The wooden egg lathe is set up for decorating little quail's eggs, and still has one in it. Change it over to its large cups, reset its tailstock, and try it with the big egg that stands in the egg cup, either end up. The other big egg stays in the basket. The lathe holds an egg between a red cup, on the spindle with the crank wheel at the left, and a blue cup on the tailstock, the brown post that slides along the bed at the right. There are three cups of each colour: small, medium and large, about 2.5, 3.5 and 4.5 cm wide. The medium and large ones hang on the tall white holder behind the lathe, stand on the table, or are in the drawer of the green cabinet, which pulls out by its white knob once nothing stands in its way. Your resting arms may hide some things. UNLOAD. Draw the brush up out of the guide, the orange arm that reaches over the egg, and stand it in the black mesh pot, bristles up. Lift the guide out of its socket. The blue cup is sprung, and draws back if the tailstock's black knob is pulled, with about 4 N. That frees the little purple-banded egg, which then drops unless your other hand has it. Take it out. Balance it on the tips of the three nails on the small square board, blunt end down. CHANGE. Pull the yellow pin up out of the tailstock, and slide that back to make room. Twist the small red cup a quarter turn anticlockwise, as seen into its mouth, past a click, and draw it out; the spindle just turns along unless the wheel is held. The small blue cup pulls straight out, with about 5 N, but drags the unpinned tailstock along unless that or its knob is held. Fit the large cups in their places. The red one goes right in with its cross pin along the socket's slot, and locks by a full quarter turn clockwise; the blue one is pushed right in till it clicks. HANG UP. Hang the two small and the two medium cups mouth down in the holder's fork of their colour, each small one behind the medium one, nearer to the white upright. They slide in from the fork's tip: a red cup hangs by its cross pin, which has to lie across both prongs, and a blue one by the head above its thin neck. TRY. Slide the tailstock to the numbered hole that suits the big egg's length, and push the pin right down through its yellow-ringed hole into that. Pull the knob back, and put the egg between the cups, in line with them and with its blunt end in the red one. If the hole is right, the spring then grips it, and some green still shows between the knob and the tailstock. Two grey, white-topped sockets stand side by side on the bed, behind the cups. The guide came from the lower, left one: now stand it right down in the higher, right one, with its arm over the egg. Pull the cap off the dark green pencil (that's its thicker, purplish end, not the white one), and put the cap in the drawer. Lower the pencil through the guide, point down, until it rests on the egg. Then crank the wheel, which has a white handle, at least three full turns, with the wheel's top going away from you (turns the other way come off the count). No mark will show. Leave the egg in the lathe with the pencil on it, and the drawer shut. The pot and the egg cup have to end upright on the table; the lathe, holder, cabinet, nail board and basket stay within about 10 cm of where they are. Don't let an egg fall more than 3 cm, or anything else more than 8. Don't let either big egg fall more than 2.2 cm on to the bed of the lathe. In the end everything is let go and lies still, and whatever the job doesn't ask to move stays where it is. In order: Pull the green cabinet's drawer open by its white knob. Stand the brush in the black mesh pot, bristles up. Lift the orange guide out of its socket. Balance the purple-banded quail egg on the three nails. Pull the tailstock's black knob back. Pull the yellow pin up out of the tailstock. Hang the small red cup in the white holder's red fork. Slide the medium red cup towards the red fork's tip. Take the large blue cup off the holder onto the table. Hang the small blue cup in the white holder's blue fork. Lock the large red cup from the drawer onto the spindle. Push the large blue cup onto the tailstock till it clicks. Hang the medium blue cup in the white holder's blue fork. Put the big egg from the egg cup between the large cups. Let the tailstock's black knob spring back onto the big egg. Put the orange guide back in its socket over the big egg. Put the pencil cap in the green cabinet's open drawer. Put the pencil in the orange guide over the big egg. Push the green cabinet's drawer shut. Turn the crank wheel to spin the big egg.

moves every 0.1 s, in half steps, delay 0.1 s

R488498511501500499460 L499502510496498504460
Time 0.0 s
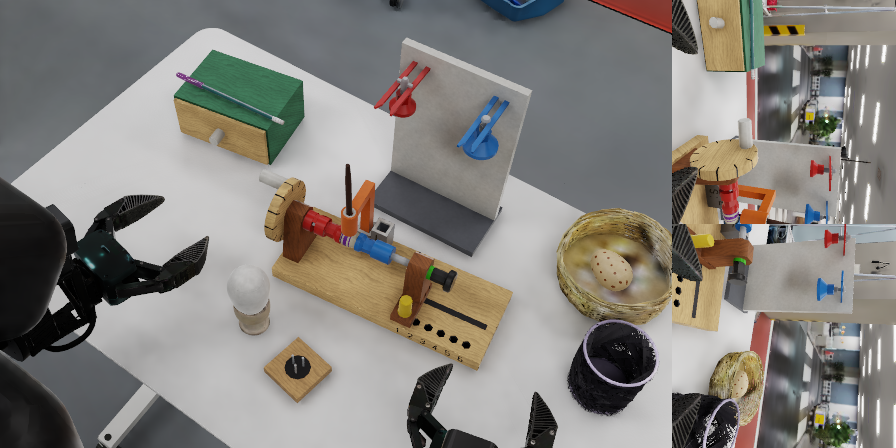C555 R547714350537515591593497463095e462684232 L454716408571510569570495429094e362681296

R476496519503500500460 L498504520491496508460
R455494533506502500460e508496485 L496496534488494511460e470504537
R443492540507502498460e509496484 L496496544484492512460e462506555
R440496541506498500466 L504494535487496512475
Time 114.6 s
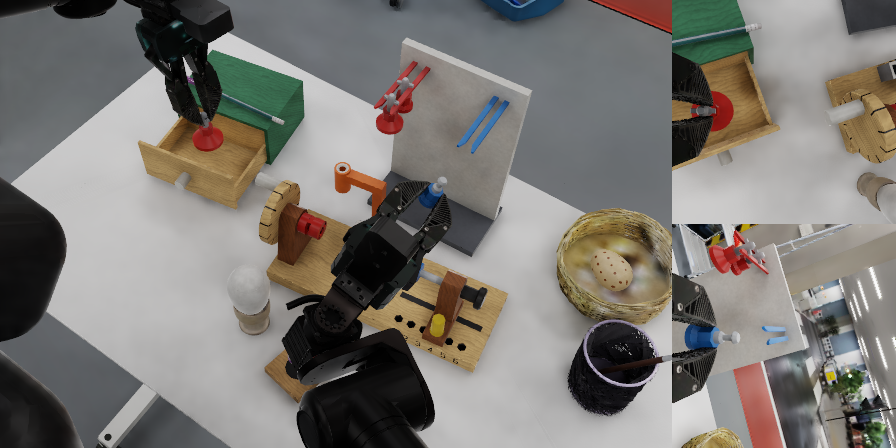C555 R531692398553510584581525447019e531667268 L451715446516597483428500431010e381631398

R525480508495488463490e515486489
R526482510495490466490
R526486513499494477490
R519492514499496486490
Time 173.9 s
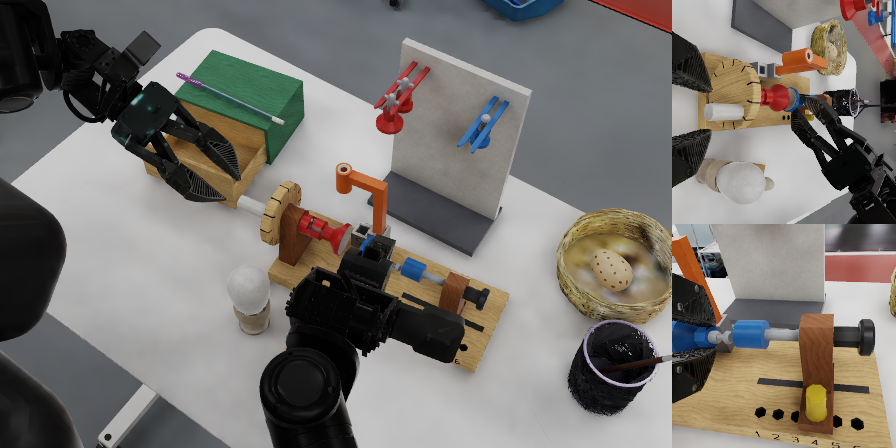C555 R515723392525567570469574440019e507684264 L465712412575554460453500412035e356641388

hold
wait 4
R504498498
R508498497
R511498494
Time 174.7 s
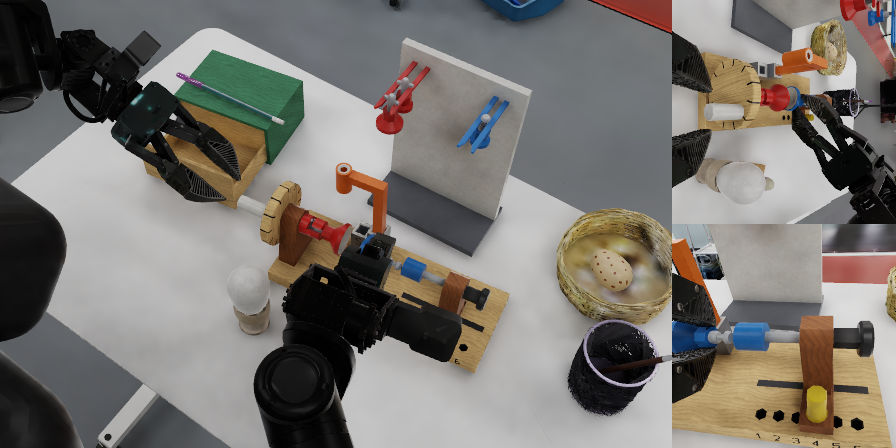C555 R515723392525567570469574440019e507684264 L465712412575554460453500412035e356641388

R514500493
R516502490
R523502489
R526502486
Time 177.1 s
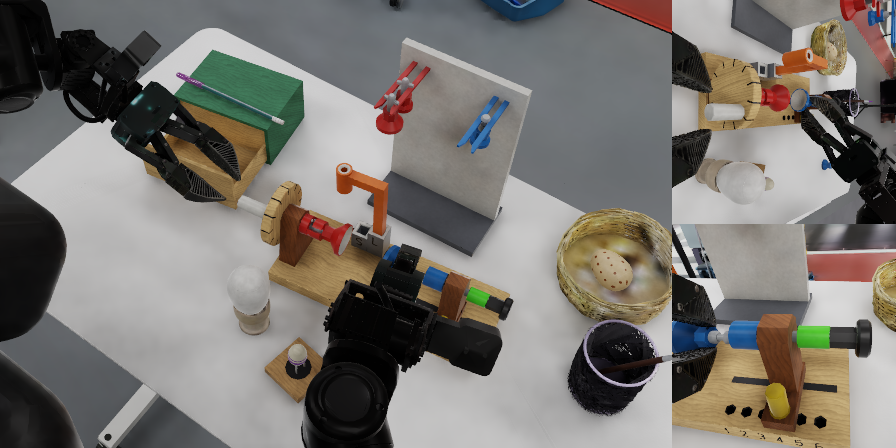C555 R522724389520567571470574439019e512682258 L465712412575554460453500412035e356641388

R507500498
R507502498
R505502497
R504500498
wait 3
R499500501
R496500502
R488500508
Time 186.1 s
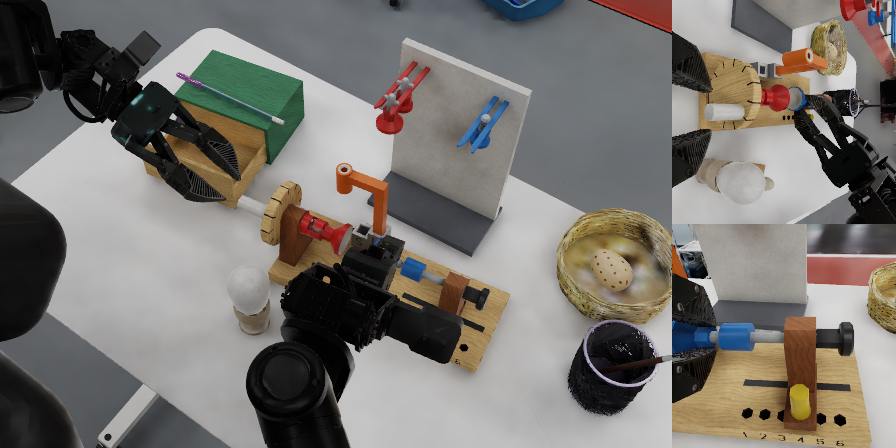C555 R518724391529567568469574440018e507684265 L465712412575554460453500412035e356641388

R505498497503492505490
R510498495502496504490
R511500494
R512500495
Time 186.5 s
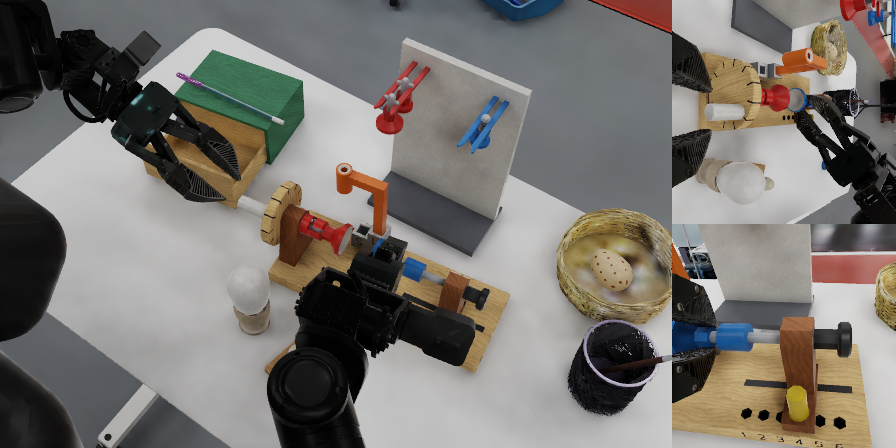C555 R519723391525567570469574440018e509683263 L465712412575554460453500412035e356641388

R514500493
R517500493
R518500492
R518500492
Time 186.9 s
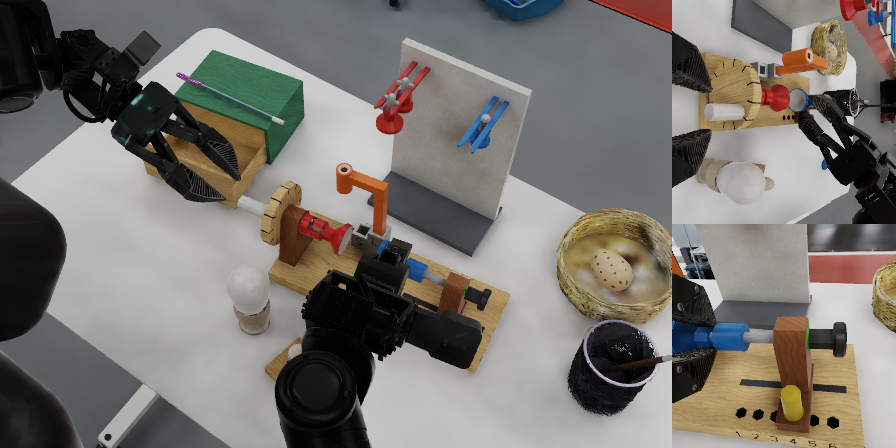C555 R521723390525567570469574440018e510683261 L465712412575554460453500412035e356641388

R518500492
R518500492
R517500493
R511500496
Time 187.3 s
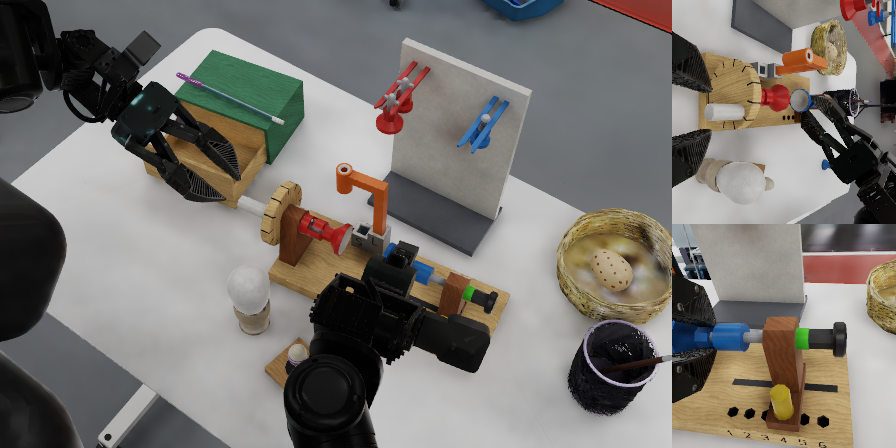C555 R522723389525567570469574440018e510682260 L465712412575554460453500412035e356641388

R508500497
R507500498
R507500498
R507500498
R507500498
R504500498
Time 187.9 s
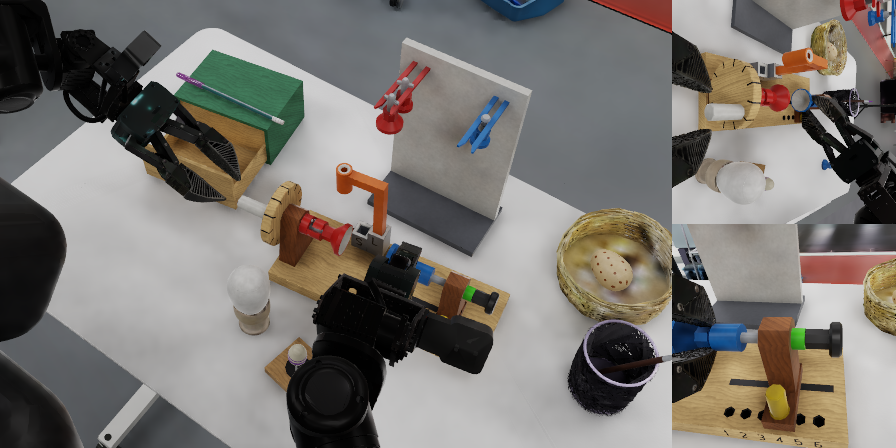C555 R523723389525567570469574440018e511682260 L465712412575554460453500412035e356641388

hold
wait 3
R505500497
R511500494
R515500492
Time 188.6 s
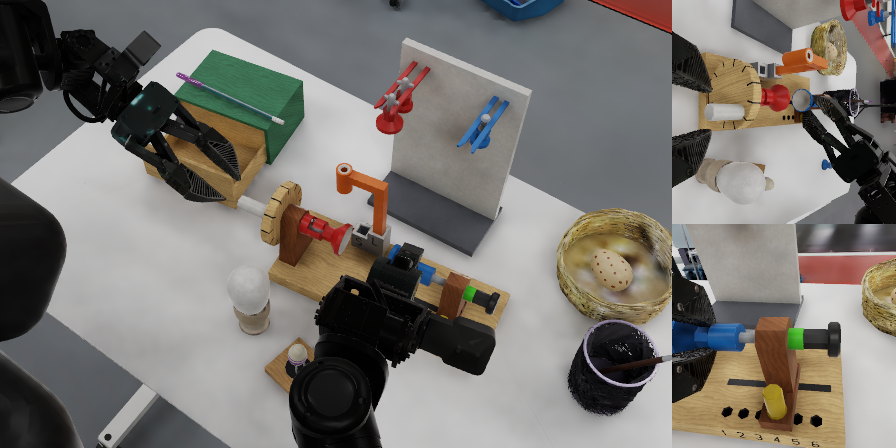C555 R524723388525567570469574440018e511682259 L465712412575554460453500412035e356641388

R515500492
R514500493
R514500493
R515500492
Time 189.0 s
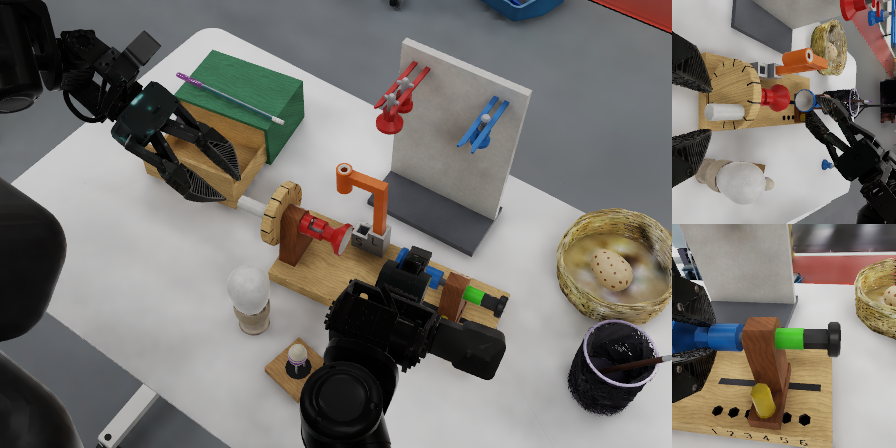C555 R526723387525567570469574440018e513681258 L465712412575554460453500412035e356641388

R512500495
R510500495
R510500495
R512500495
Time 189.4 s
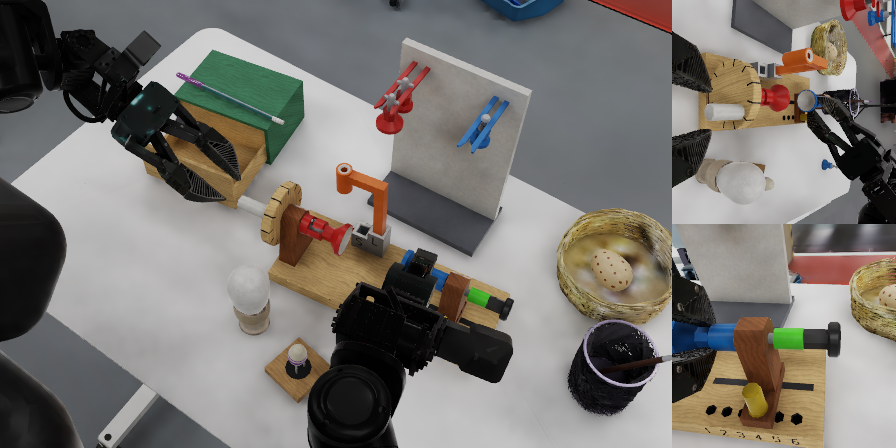C555 R528723386525567570469574440018e513681257 L465712412575554460453500412035e356641388

R514500493
R512500495
R500500500500500500490
hold
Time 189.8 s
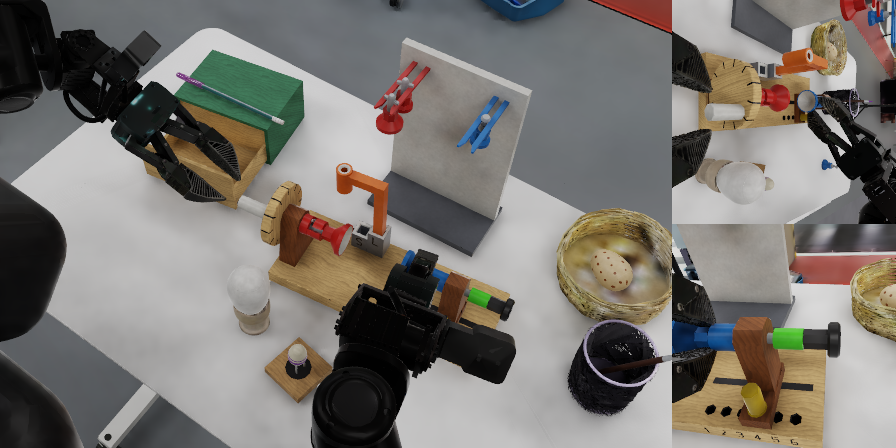C555 R528723386524567570469574440018e513681257 L465712412575554460453500412035e356641388

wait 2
R495500503
R486500507
R479500511
R477500511
R479500511
R482500508
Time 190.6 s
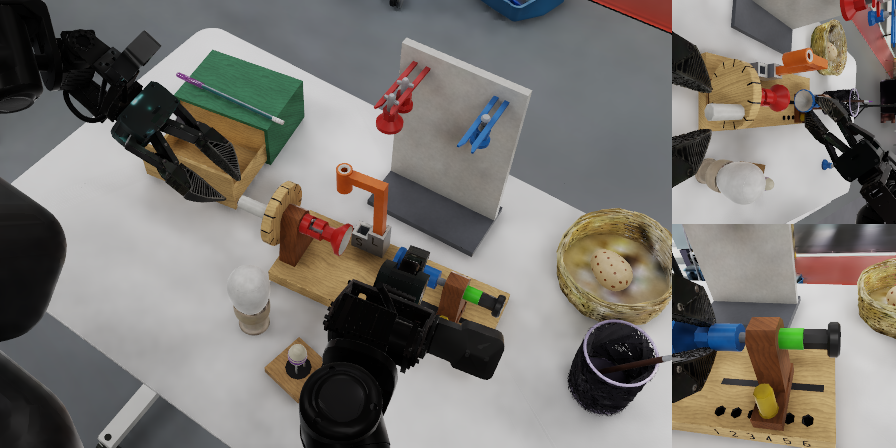C555 R524723388524567570469574440018e512682258 L465712412575554460453500412035e356641388

R489500506
R488500508
R485500508
R485500508
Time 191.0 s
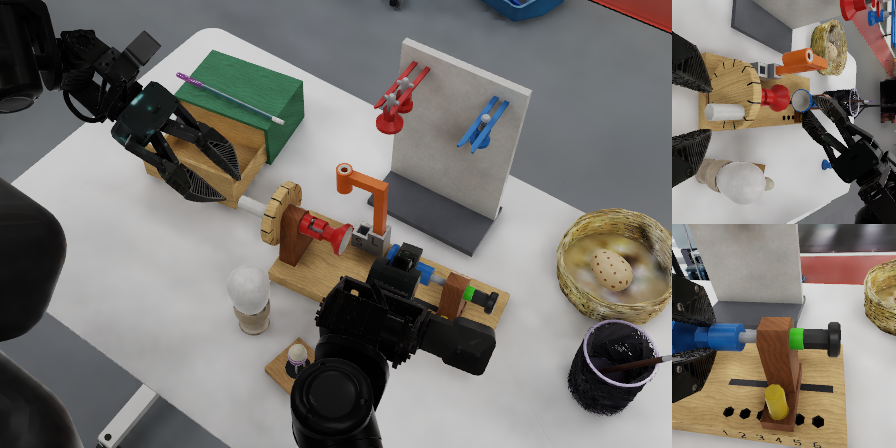C555 R522723389524567570469574440018e511682260 L465712412575554460453500412035e356641388

R490500505
R495500503
R496500502
R496500502
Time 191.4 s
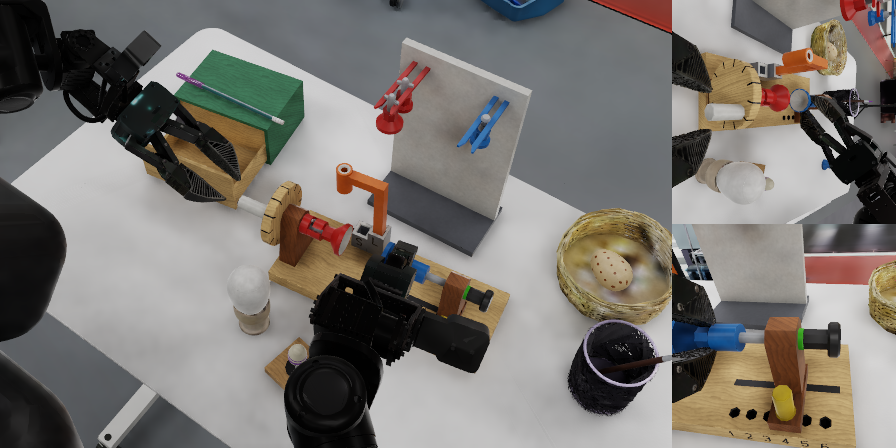C555 R521723389524567570469574440018e510683260 L465712412575554460453500412035e356641388

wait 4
R499500501
R496500502
R495500503
R495500503
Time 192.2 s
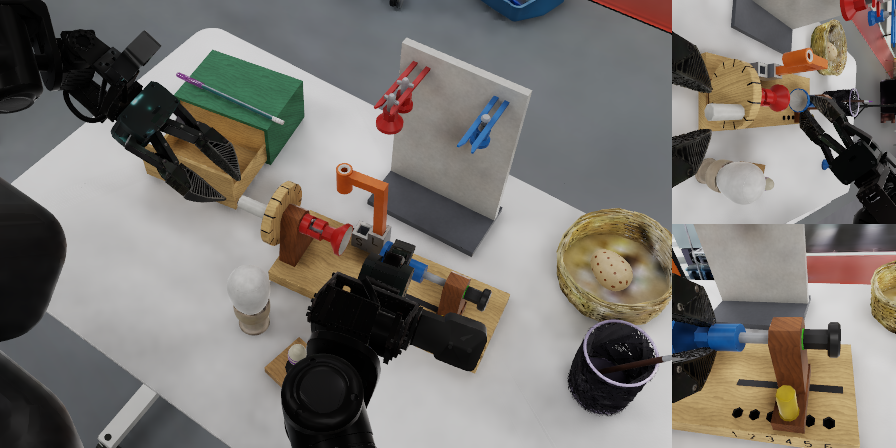C555 R521723390524567570469574440018e510683261 L465712412575554460453500412035e356641388

R495500503
R496500502
R496500502
R496500502
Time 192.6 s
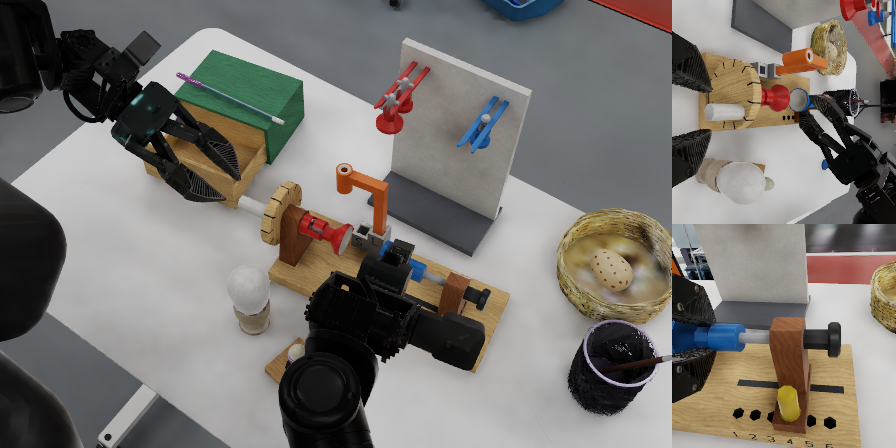C555 R520723390524567570469574440018e510683261 L465712412575554460453500412035e356641388

R496500502
R496500502
R496500502
R496500502
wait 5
R496500502
hold
hold
R504500498
R504500498
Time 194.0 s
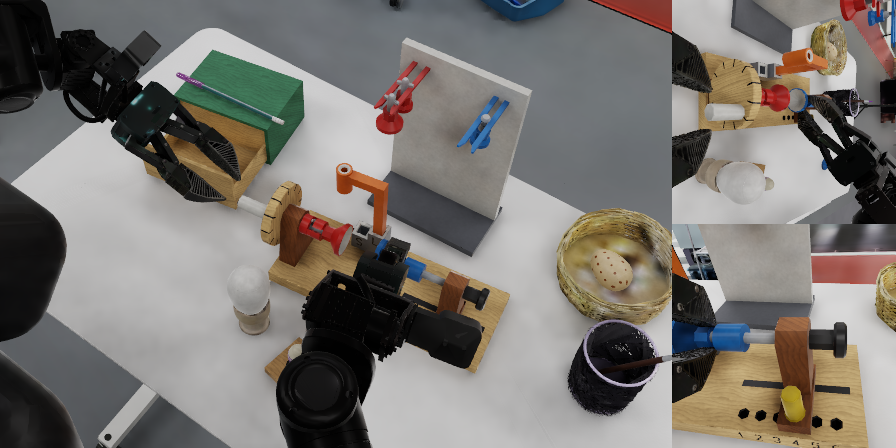C555 R519723391524567570469574440018e510683261 L465712412575554460453500412035e356641388

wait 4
R507500495
R511500494
R515500492
R515500492
R514500493
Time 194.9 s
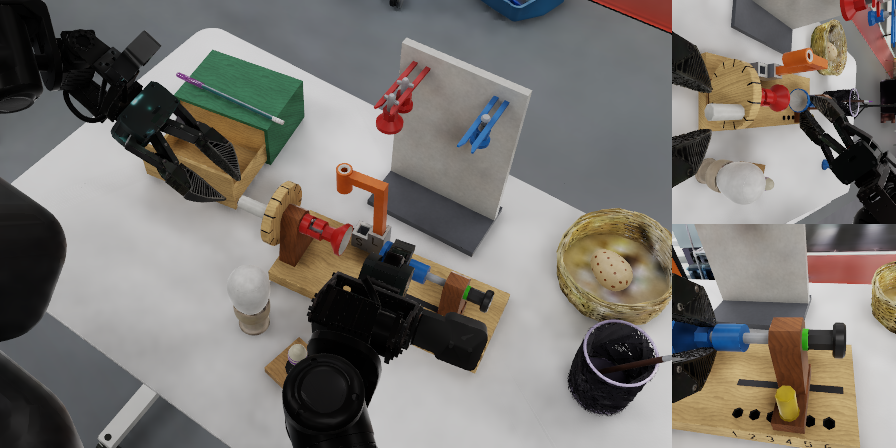C555 R521723389524567570469574440018e511682260 L465712412575554460453500412035e356641388

R514500493
R515500492
R514500493
R515500492
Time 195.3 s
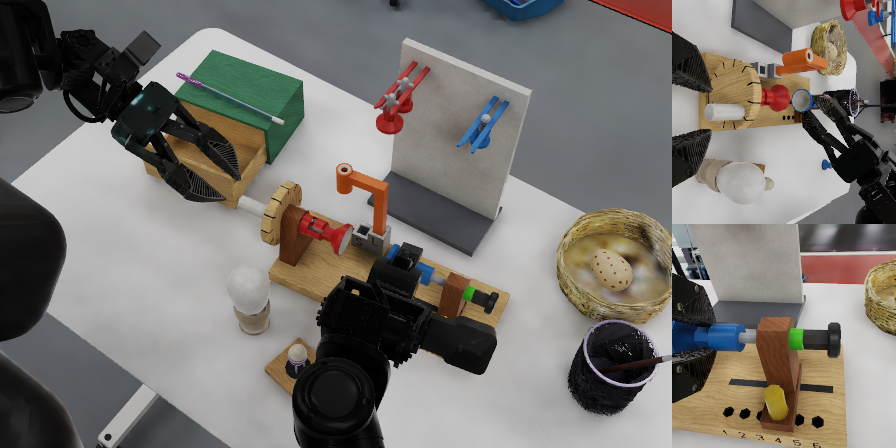C555 R524723388524567570469574440019e512682259 L465712412575554460453500412035e356641388

R515500492
R515500492
R514500493
R515500492
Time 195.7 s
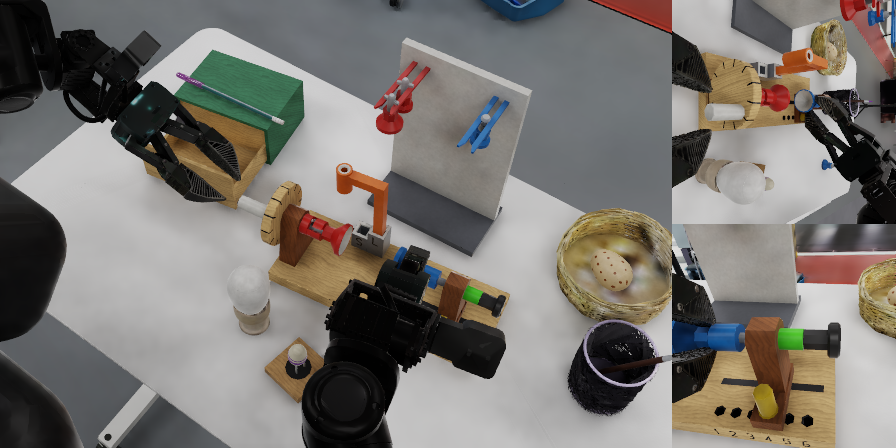C555 R526723387524567570469574440019e513681258 L465712412575554460453500412035e356641388

R515500492
R515500492
R514500493
R514500493
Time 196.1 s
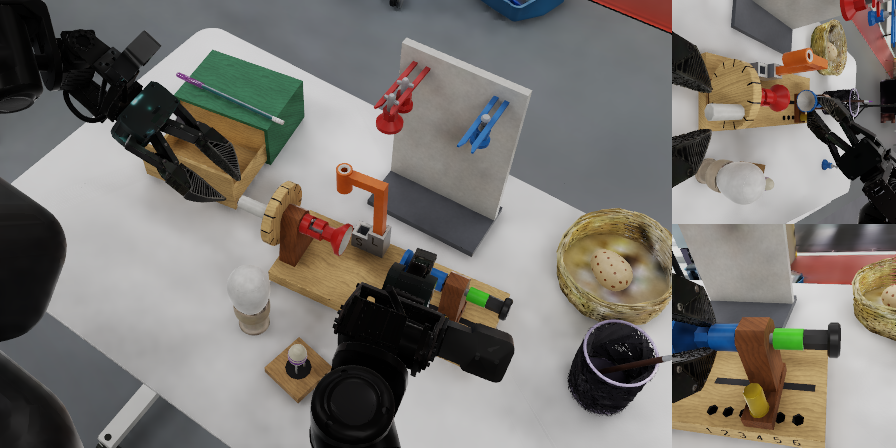C555 R528723386524567570469574440019e514681256 L465712412575554460453500412035e356641388

R510500495
R510500495
R500500500500500500490
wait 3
R496500502
R492500503
R482500508
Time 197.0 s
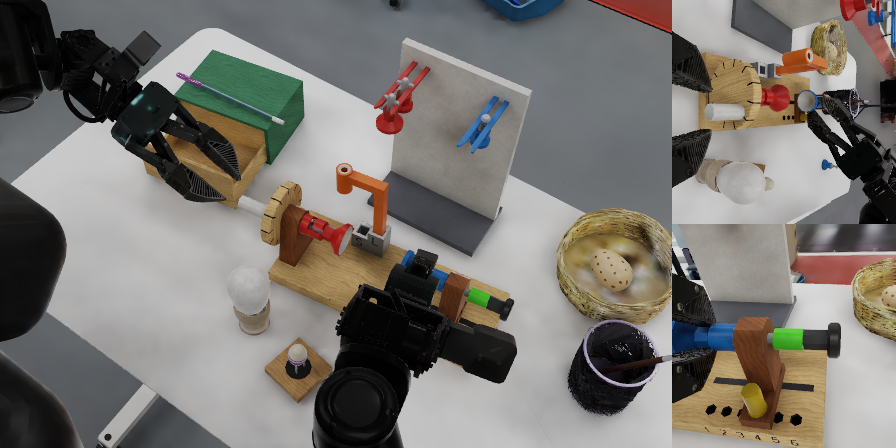C555 R527723387524567570470574440019e513681257 L465712412575554460453500412035e356641388

R475500513
R471500515
R471500515
R481500510
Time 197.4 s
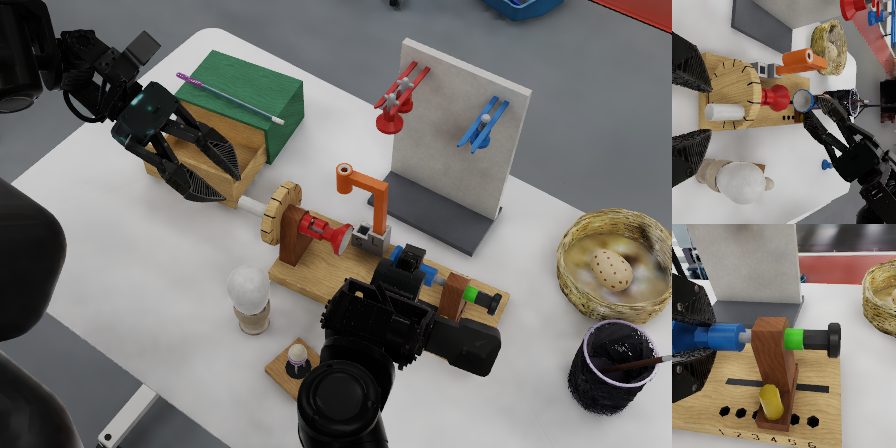C555 R523723389524567570470574440019e512682259 L465712412575554460453500412035e356641388

R486500507
R495500503500500500516
R496500502500500500516
R499500501500500500514
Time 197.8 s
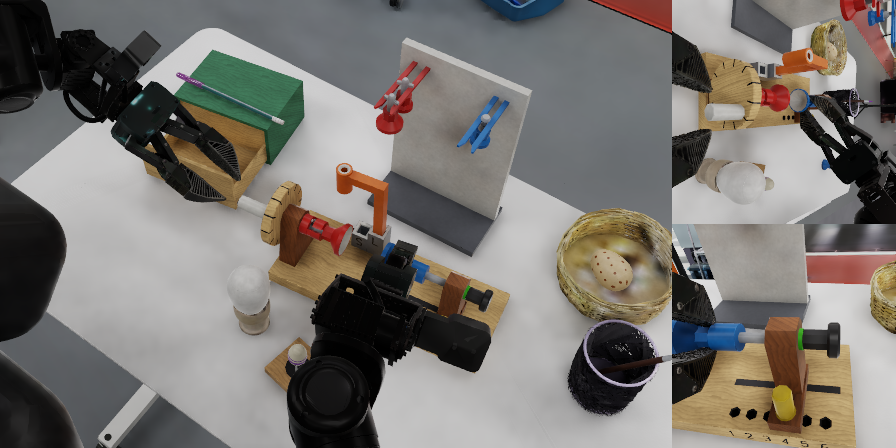C555 R521723389524567570470574440030e511682260 L465712412575554460453500412035e356641388

R499500501500500500506
hold
R496500502
hold
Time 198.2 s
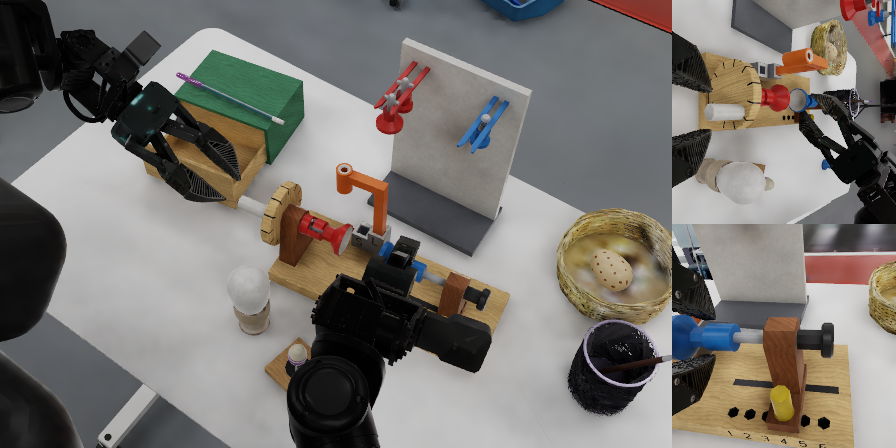C555 R522723389524567570470574440033e511682260 L465712412575554460453500412035e356641388

hold
R499498499
R497498497
R495486488
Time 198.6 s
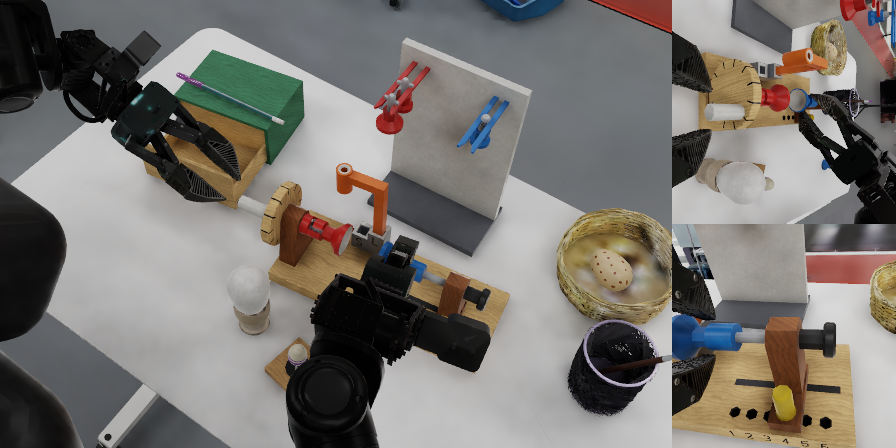C555 R521723389524567570470574440033e511682260 L465712412575554460453500412035e356641388

R493480478
R491466465
R489456458
R489460467
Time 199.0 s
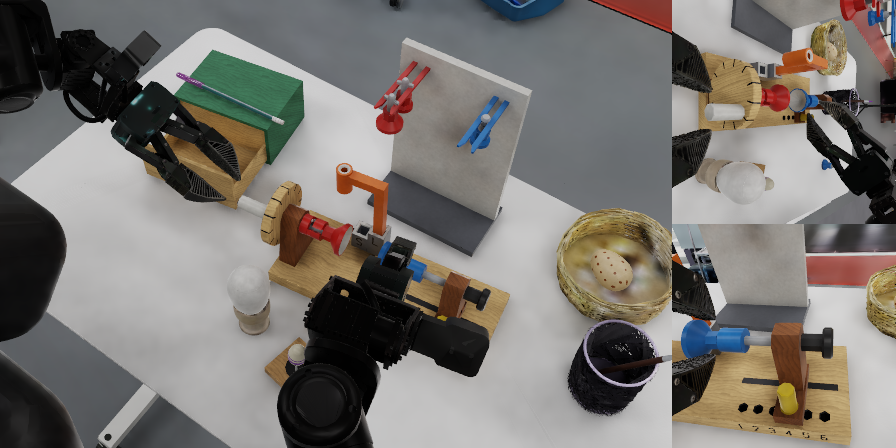C555 R519715383524567570470574440033e512682256 L465712412575554460453500412035e356641388

R491470476e497500479
R496486486e493502486
R498496493
hold
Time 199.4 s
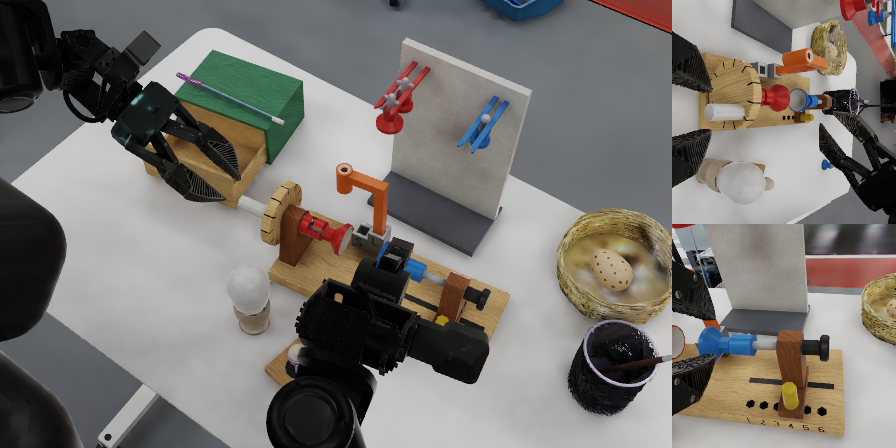C555 R518712381524567570470574440033e512682254 L465712412575554460453500412035e356641388

hold
hold
R504504490498500496505 L496502489500496494540
R506506481495498490505 L493504478496494489540
R513514461490496481500 L483510450490492484534
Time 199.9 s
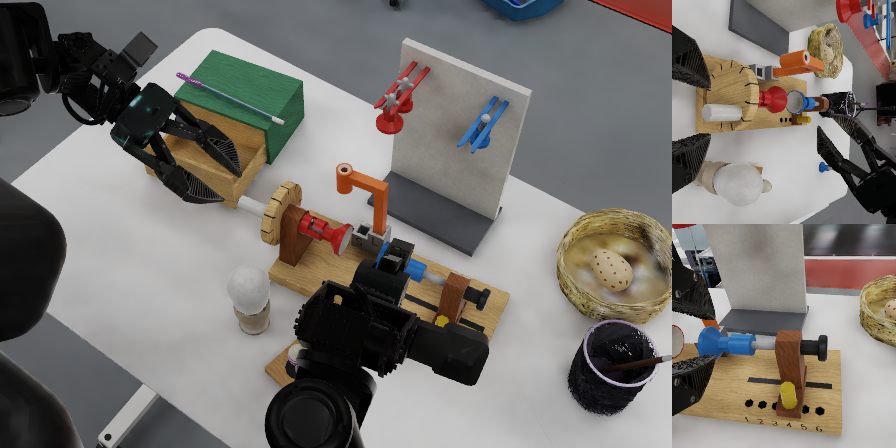C555 R519712379526567570472574439036e512681252 L465712411578550462455502411062e354641387

R519518445488496474500 L480514432489488477516
R510516461492498482500 L483518447491492486505
R510516461492498482500 L481520446491494486500
R518516452490496475500 L485506441491488476500
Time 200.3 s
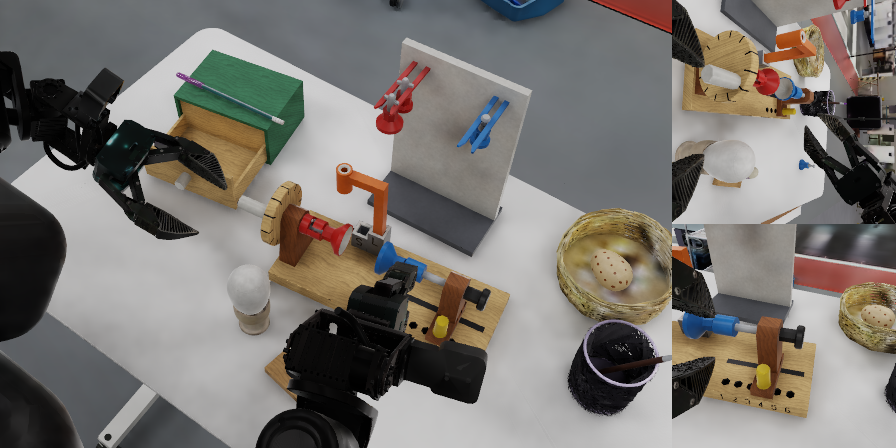C555 R522714371535566567485574435037e515679247 L463712401587536466462503408077e348643383

R514520454489498479500 L479518442490490484500
R515518449489496477500 L483522437488492484500
R522518439487496470500 L489516434489488477500
R514520454489498479500e498492469 L488524447491492486500
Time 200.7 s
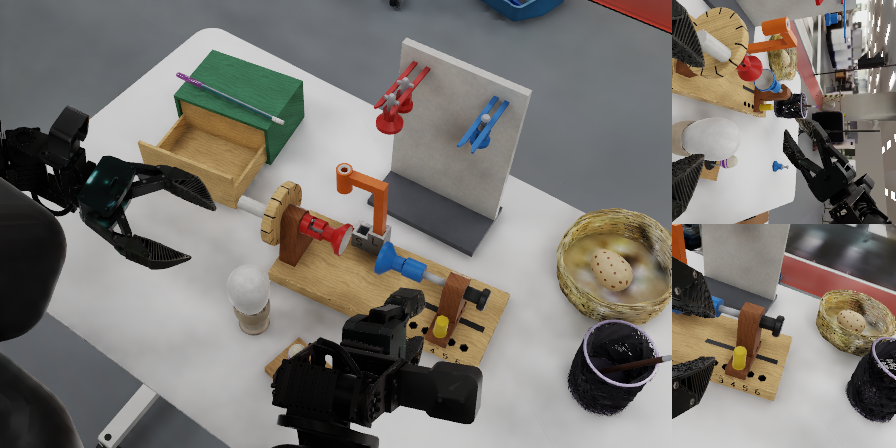C555 R527717361546563562500570429037e516677241 L460714390594519471470503405077e346647379

R511520454489498479500e495492469 L500528460494498495500
R522518442488496471500 L518520473497496492500
R524526428484496467500 L524522473497498495500
R524526428482496466500 L517522483
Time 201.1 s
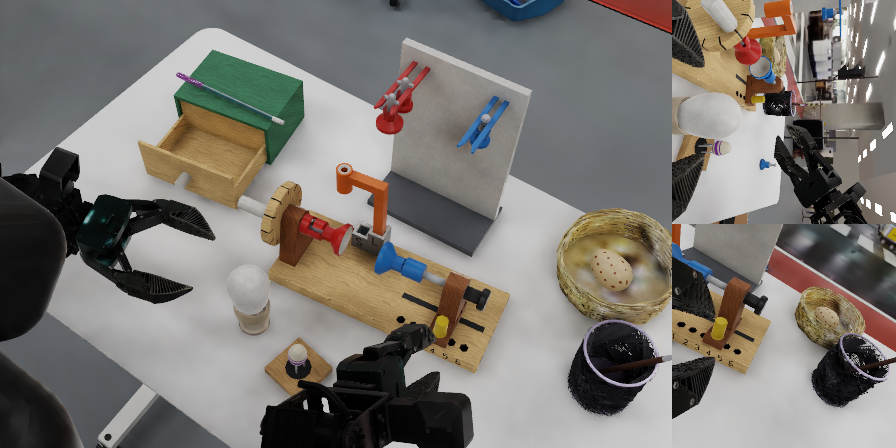C555 R531720350557558559514563424037e517674234 L462719383595514473472501404077e347653376

R524526428482496466500 L511510496
R525526426482496466500 L504504498
R524526428485496466500 Le495506493
R524524428485496466500 Le495506493
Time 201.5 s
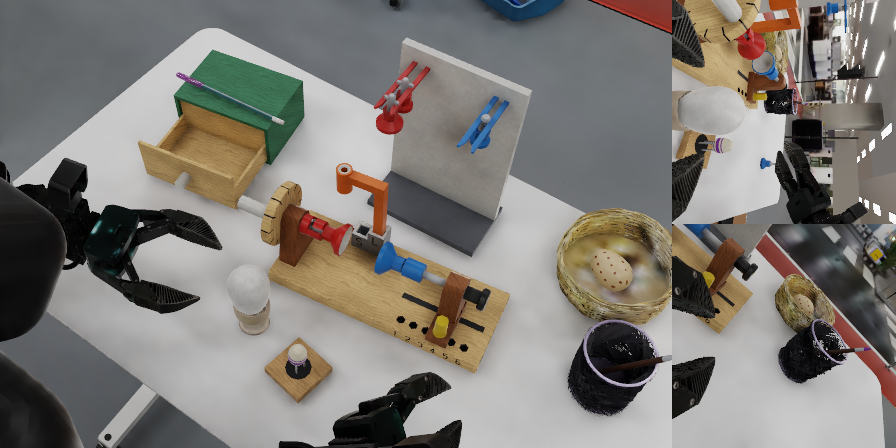C555 R536723335570546554533547418037e517671227 L463720383595515473472501404077e348655376

R525526426482496466500
R527524427482496466500e485488463 L501500496
R527524427482496466500e481490464
R525524426484496464500
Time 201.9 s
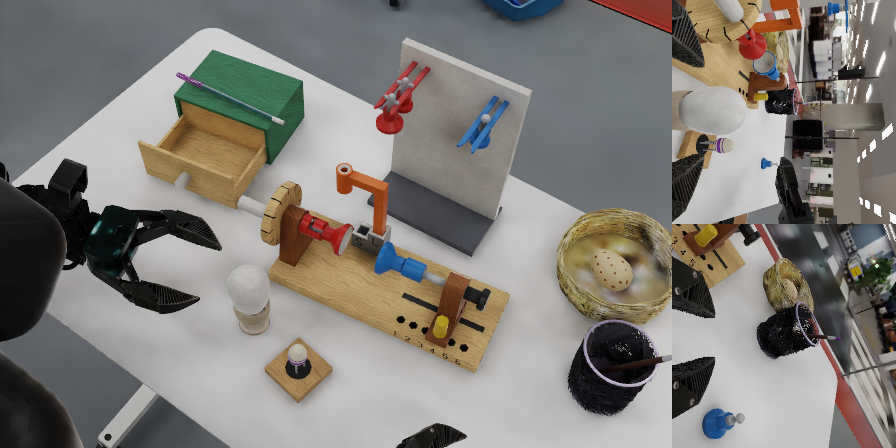C555 R540727323577535553543531415037e515669222 L463720383595514473472501404077e348655375

R527522427484496464500
R525524429484496467500
R517514456490498481500
R518516465492500482500e479502487
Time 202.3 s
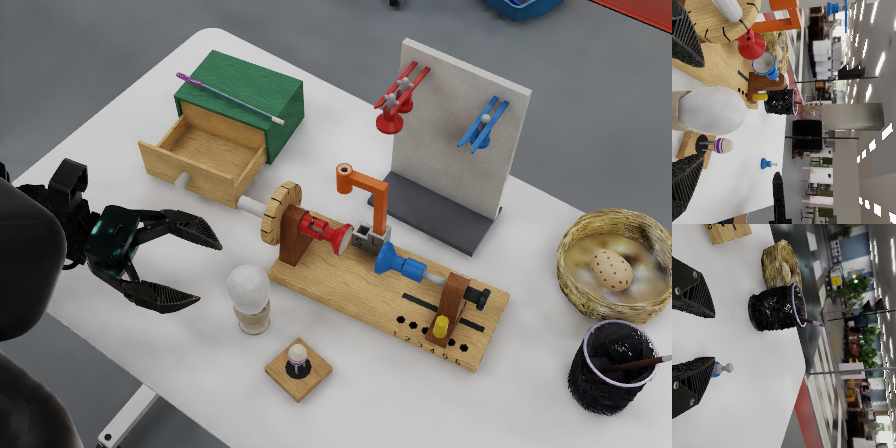C555 R544730311582523552550513414037e512668218 L463720383595514473472501404077e348655375

R522514466492498479500e477506487
R519520463490500484500
R519516482495500490500
R518516495498500493500
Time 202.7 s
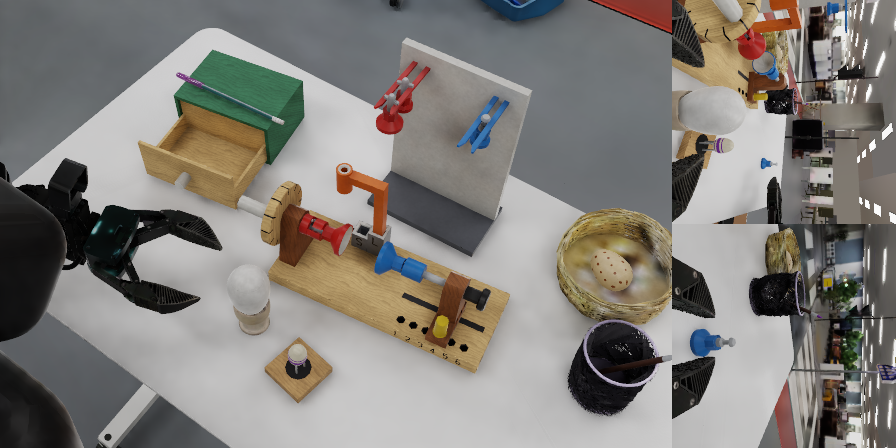C555 R548733306584516551552503414037e510669217 L463720383595514473472501404077e348656375

R517514502
R516510503498498496500
R511508502
R511508502e490508502
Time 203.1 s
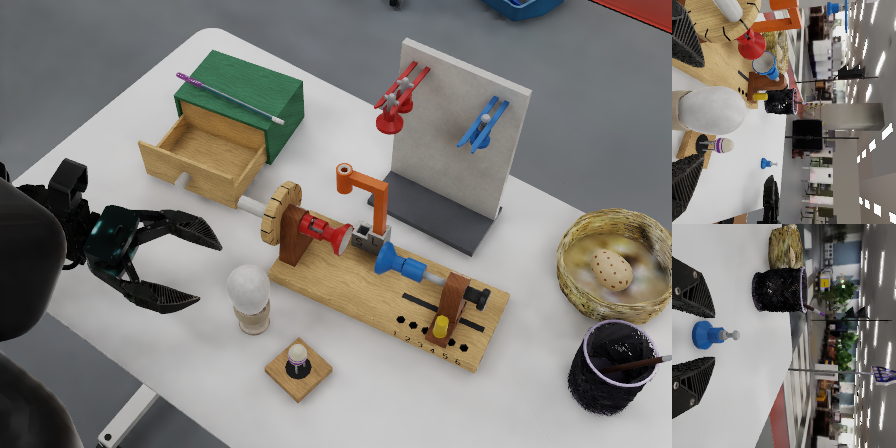C555 R551735306584514552553500415037e508670218 L463720383595514473472501404077e348656375

R510510506e489510504
R511512502
R507508504
R506502505
